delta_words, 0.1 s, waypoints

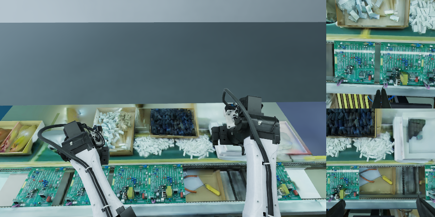R 242 550 372, -3 88 47, 100 2 2, 92. L -245 634 328, -3 93 37, 100 0 7, 0. Camera 947, 0 72 69, 100 -1 0

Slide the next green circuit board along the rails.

L left 40 down 40 near 20 tipaway 2 cw 2
